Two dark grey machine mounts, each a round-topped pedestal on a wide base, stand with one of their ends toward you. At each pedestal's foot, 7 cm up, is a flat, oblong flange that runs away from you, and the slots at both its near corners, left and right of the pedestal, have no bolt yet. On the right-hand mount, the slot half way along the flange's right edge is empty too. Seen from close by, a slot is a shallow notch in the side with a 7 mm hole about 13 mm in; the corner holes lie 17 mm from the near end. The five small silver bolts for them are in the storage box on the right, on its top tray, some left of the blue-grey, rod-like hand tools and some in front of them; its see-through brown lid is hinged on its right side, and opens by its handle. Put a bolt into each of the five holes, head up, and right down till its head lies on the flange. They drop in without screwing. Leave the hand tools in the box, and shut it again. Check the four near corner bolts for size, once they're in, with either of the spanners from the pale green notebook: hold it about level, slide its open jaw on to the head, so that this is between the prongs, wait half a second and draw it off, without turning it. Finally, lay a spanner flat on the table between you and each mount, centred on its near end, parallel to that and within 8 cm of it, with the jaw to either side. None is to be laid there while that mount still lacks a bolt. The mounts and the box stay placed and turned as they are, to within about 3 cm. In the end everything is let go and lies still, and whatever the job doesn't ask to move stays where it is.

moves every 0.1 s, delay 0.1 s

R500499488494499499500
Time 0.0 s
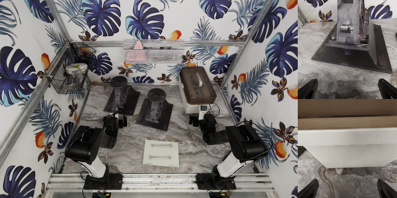C551 R581711387498544590600501501094 L442710384494540592600506503094

R500498477488499499500
R501469476492498499488
R502445479497497499488
R506427492503497499471
R509416505506497499478
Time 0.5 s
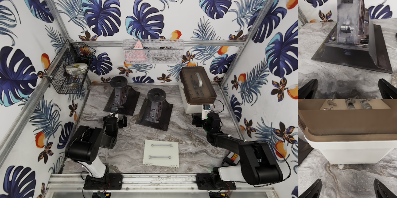C551 R582694381497544590600501502073 L442710384494540592600506503094

R511420523507498499471
R510427536507498499482
R504451553504497499487
R500470565501497499500
R496489565
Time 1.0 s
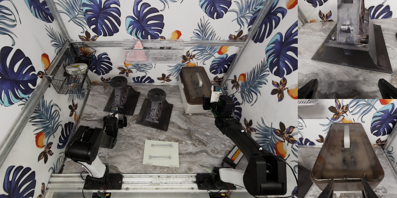C551 R586665399498533594600500502042 L442710384494540592600506503094

R496493559
R496491544
R496488535503499500500
R497488524503499500500
R498490520503499500500
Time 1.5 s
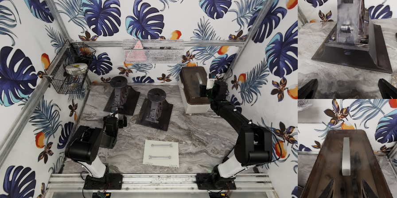C551 R586665416497535594600500503041 L442710384494540592600506503094

R498492514
R498493509
R498493506
R498492505
R499492505
R498492505
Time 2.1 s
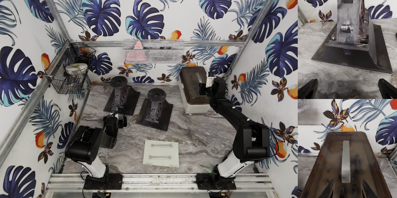C551 R586665418497534594600500503041 L442710384494540592600506503094

R498493505
R499496504
R499498502
hold
hold
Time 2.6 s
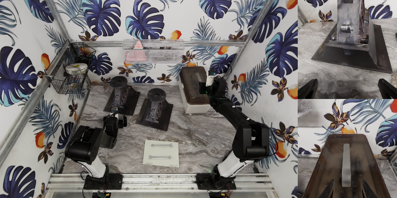C551 R585664420497533594600501503041 L442710384494540592600506503094

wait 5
R499502506
R499507511502500500500
R499513515
R498518514500499500500
R498516511500499500495
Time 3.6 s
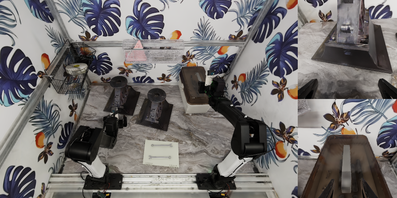C551 R585668423496533594600500504041 L442710384494540592600506503094

R498510509500499500495
R499503505
R499499503
R499499501501500500476
R499500501500500500476
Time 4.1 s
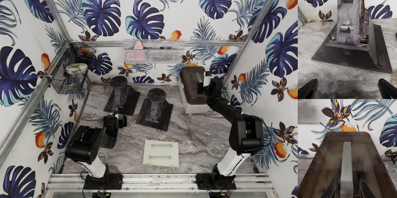C551 R585670425496533594600500504027 L442710384494540592600506503094

R497502500499499502487
R495504499498499505500
R501499499497499511500
R506494500497499517500
R509489500497499523506
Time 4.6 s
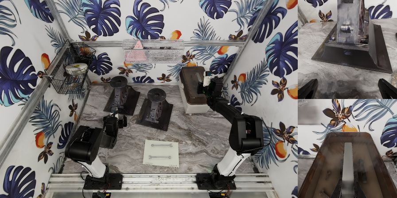C551 R585669426494533594600503505018 L442710384494540592600506503094

R510486500497498527500
R513485499497499529500
R515485499497499531500
R518485499497499531500
R521486500497499531500
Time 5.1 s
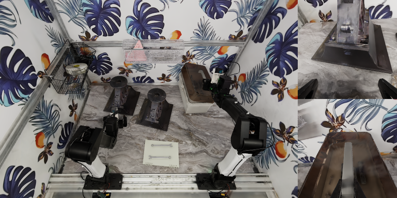C551 R592663426484531594595532505018 L442710384494540592600506503094

R519488500497499531500
R518489500498499530500
R520490500498499530500
R523491501498500531500
R523493501498499531500
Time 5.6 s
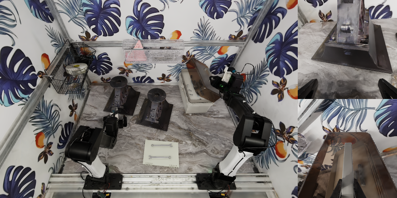C551 R602660427476526594579561504018 L442710384494540592600506503094

R523494501498499530500
R522495501498499529500
R521495501498499529500
R522499502498500528500
R524502502498500527500
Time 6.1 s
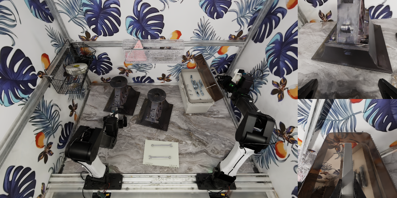C551 R612659427469518593556583503018 L442710384494540592600506503094

R522504502497501524500
R519505502497501521500
R514505502497501516500
R511505502498501512500
R507504501498501508500
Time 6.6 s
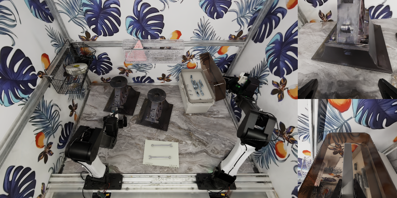C551 R620661428466512593537593501018 L442710384494540592600506503094

R504503501498501506500
R502501501499501504517
R502500501500501503517
R503500494500502501511
R504502486500503500500
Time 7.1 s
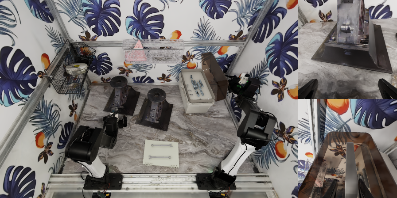C551 R620661428466511593534594501034 L442710384494540592600506503094

R504503478500503500500
R505502471500504499500
R504494469502504497500
R503490469503504496500
R503492470505504491500
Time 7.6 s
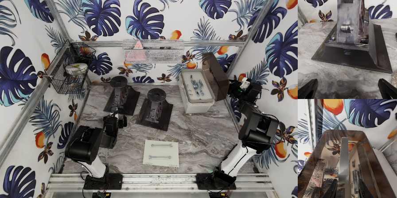C551 R622663419470512595535594499034 L442710384494540592600506503094

R505496471505504486500
R510500473506505477492
R514502476508507470492
R517508477507508465485
R518515478505508462490
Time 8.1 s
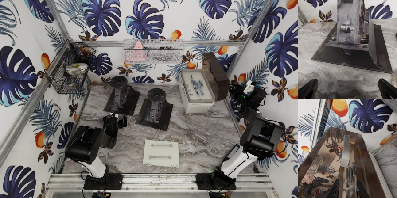C551 R626664411478512597556583503022 L442710384494540592600506503094

R521519479500508461490
R522520481497507461495
R523518483494507462500
R523520484491507464500
R520524482487506465500
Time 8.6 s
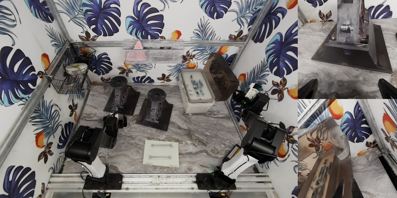C551 R638671406496521598589546494012 L442710384494540592600506503094

R517525480484504466500
R509519464481502469500
R506514449479503472500
R485505443477502479500
R466503444475501486500
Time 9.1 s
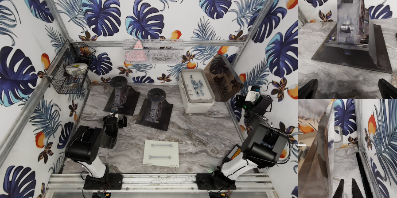C551 R640672395508535593598512487012 L442710384494540592600506503094

R444502457474499493505
R429506467473497498505
R423509480473496501506
R426506488474497501500
R429507503476498500500
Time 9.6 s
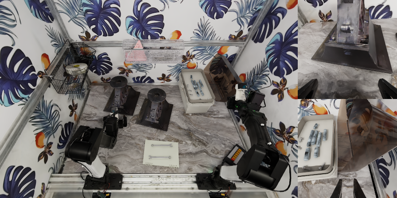C551 R612665390502554584600500497019 L442710384494540592600506503094

R432513513476499500500
R445522520477500500500
R457529520478502500500
R473526512482504500500
R481518507486504500500
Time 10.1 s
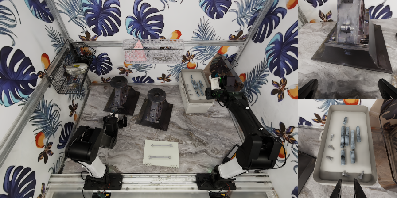C551 R585667402494569572600500508019 L442710384494540592600506503094

R489512502490504500500
R491509500492503500500
R496510496493503500500
R500510494494503500500
R502510492494504500500
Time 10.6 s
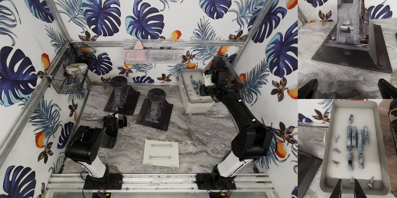C551 R581667406495572569600500508019 L442710384494540592600506503094

R502509492495503500500
R502508492495503500500
R501508493495503500500
R501507494496502500500
R500505495497502500500
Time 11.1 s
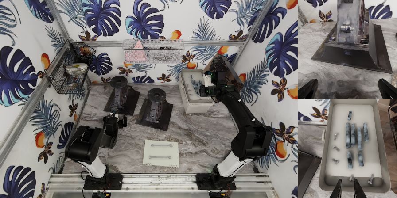C551 R582669404496574567600500506019 L442710384494540592600506503094

R500503497
R500501499
hold
hold
hold
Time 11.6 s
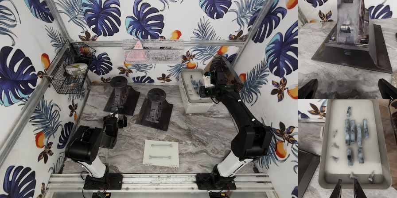C551 R582670403497576565600500504019 L442710384494540592600506503094

hold
R491502499500487500500
R482504498499475499500
R477507497498463499500
R475511496498456499500
R477512495498452500500
R477512493497450501500
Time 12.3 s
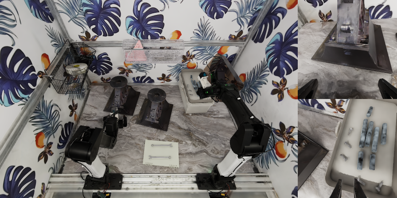C551 R576673404476578558592499538019 L442710384494540592600506503094

R476509495498451502505
R476507496499452502505
R479506495499459503500
R482504495499465503500
R486504493498473504500
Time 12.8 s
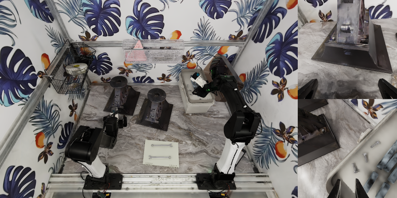C551 R569675409451579538560499580023 L442710384494540592600506503094

R489503492498479504500
R492502491498484504500
R494502492498488504500
R496501493498492504500
R497501492498495504500
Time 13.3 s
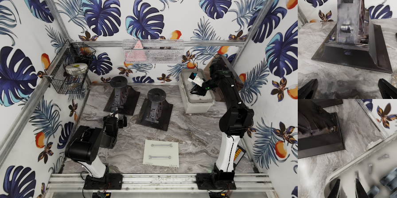C551 R567676410446578531548498588023 L442710384494540592600506503094

R498501492498496504500
R498501493498497504500
R498501493498497504500
R499501493498497504500
R499501494498498504500
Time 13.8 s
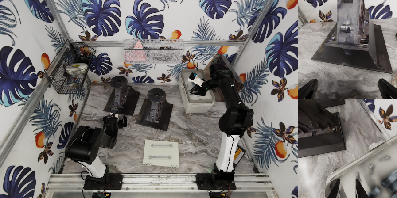C551 R567675409445578530546499589023 L442710384494540592600506503094

R499502495498499503500
R499502497
R499502498
hold
hold
